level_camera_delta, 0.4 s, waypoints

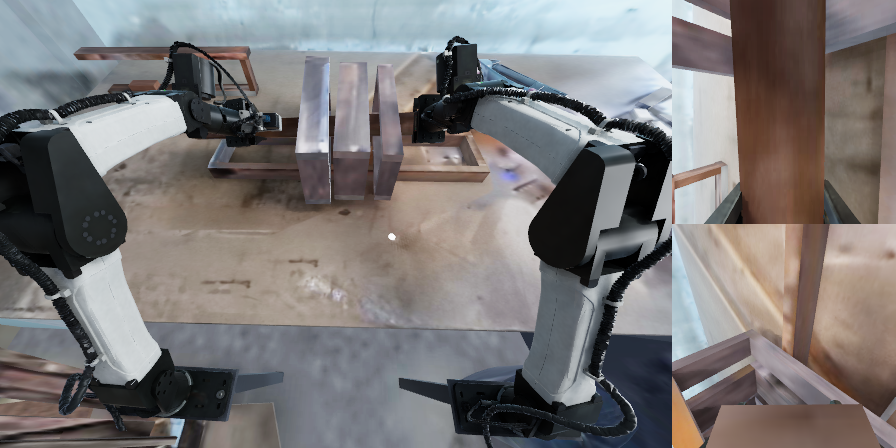R 204 409 544, -11 70 70, 2 71 -71, 53. L -202 410 538, 42 65 63, 0 70 -72, 46. Camera 550, -1 86 51, 100 1 0

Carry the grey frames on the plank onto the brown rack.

R496542478484500507459 L500522484488503501454
